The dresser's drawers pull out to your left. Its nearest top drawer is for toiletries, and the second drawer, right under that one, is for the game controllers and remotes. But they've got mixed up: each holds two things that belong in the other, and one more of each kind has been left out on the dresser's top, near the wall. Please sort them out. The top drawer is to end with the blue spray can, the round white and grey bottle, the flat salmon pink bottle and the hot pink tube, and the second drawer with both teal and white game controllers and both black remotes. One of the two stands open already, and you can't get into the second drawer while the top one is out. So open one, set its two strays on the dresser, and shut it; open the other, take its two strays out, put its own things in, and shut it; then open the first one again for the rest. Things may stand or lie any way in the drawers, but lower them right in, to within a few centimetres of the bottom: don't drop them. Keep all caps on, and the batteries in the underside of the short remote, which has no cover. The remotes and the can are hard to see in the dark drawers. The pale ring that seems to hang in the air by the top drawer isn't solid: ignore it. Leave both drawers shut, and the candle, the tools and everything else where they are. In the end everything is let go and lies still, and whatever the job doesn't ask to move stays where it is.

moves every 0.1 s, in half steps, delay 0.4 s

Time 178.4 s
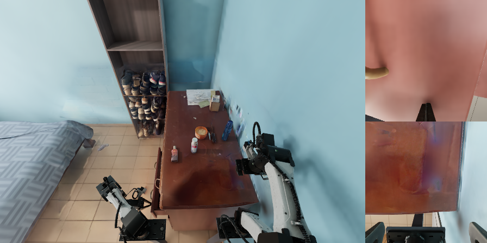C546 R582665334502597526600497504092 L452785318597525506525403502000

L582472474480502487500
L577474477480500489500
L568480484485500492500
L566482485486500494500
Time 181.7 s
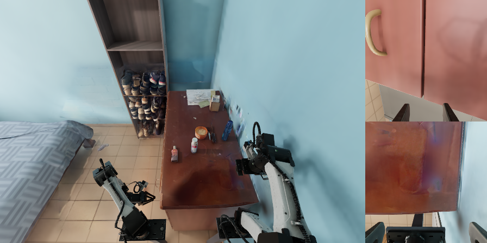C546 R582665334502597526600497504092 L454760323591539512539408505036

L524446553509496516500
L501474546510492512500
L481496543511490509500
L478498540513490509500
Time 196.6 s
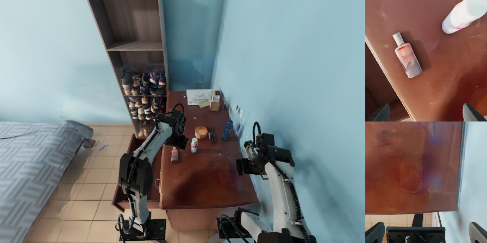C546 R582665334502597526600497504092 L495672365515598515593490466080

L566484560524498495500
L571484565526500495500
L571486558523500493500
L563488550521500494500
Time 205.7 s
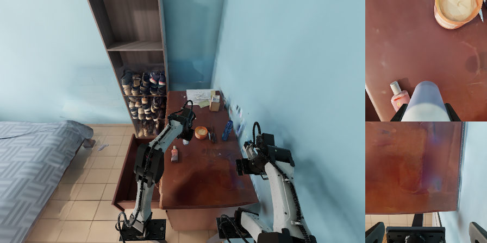C546 R582665334502597526600497504093 L502678387515593532594496467039

L436508510
L438508516508504500490
L442516515508504500490
L431526512506504500490
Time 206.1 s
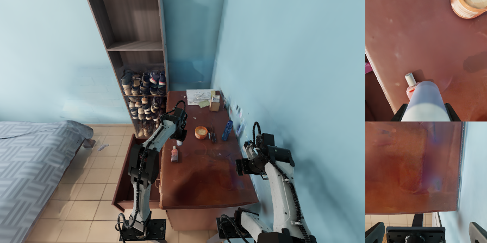C546 R582665334502597526600497504093 L492680386514595529594496467039

L420534513504502501490
L413536515505500503490
L418538512
L450530508504506501490
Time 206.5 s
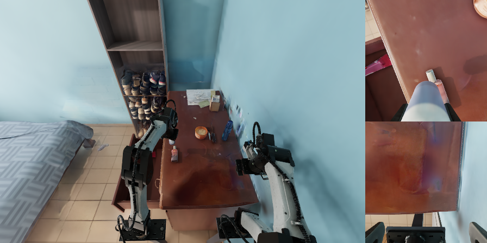C546 R582665334502597526600497504093 L481680387514594533595497470039

L455534511506506500490
L452540514506504500490
L437550514506502500490
L430564517506498500490
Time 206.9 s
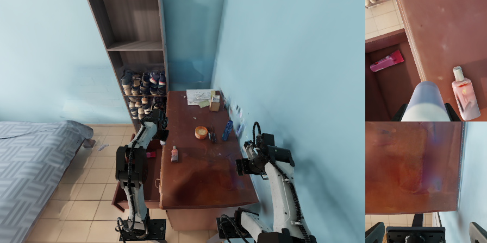C546 R582665334502597526600497504093 L465684389510593534597498475039

L436578517506498500490
L446590516506500500490
L465604517504500499490
L473618516502498499490
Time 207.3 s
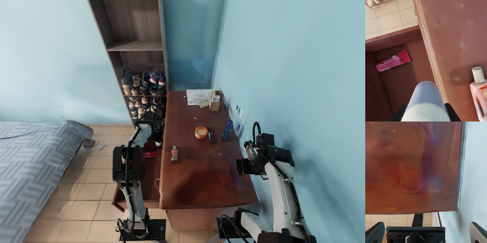C546 R582665334502597526600497504093 L456688390509593536598499478039

L480632516498498499490
L486642510495496497490
L487644506495494497490
L488640501497492497490
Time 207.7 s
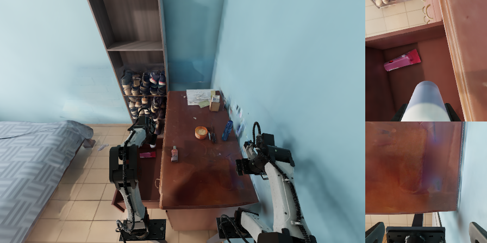C546 R582665334502597526600497504093 L449696391507591541599500483039

L492608502498492499490
L492608500498494499490
L490614501498494501490
L489634497496494501490
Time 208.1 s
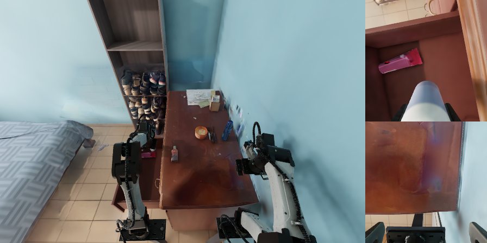C546 R582665334502597526600497504093 L447712392507591540599499485039

L490620486492494500490
L491622478490494501490
L489618478490494501490
L489626478492496502490
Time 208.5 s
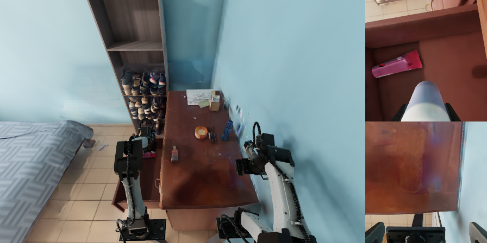C546 R582665334502597526600497504093 L447721394506590542599499487039

L490616472490496503490
L491608463486496502490
L493594462486498502490
L494590464486498502490
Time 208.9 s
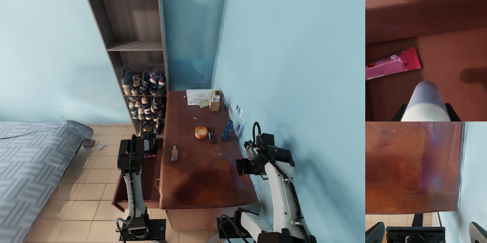C546 R582665334502597526600497504093 L447733394507591541599498488039

L495588462484498501490
L494584460484500501490
L495578462486500502490
L494572466488500501490
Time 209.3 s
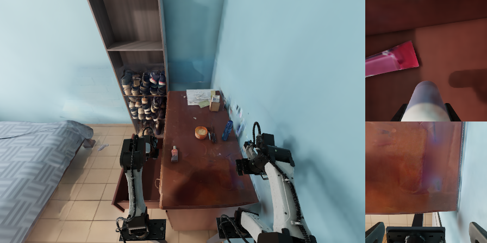C546 R582665334502597526600497504093 L447741392507592539599497489039

L494570466488500501490
L494572464486500502490
L495574462486500502490
L496568464486500502490
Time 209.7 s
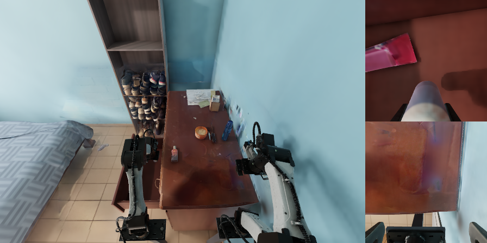C546 R582665334502597526600497504093 L447745390507593536599497489039

L495562468488500501490
L493556471490500503490
L493554471490500503490
L493556471490500503490
